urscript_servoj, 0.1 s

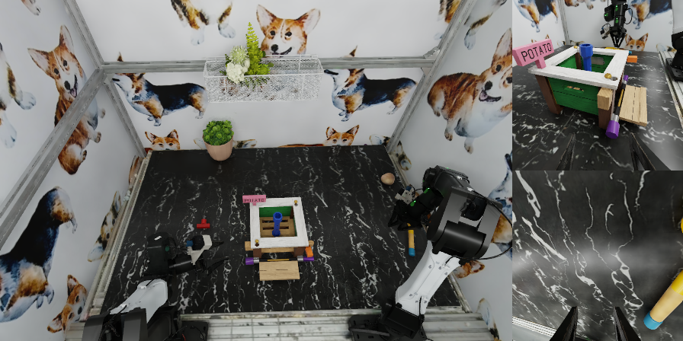R joints -30 114 84 -73 -16 -18, 297 -425 61, -6 34 -94, -26 -91 -31, 35. L joints 6 61 7 21 73 33, 201 163 124, 33 -93 -17, -94 -34 -1, 51. Camera -130 61 891, 64 -1 -76, -3 -100 -1
servoj([-0.5307, 1.9937, 1.4582, -1.2654, -0.2796, -0.3060]) # right
rq_move(160) # right
servoj([0.1124, 1.0695, 0.1175, 0.3717, 1.2773, 0.5680]) # left
rq_move(116) # left

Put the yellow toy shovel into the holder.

servoj([-0.5576, 1.9435, 1.4767, -1.1695, -0.1374, -0.2499]) # right
rq_move(164) # right
